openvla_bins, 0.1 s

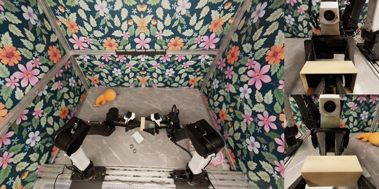R 20 195 762, -99 -1 10, 8 -73 68, 76. L -14 194 761, 99 11 1, -7 73 -68, 18. Camera 853, -3 -67 -74

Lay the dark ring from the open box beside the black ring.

128 128 128 128 128 128 203 128 128 128 128 128 128 33
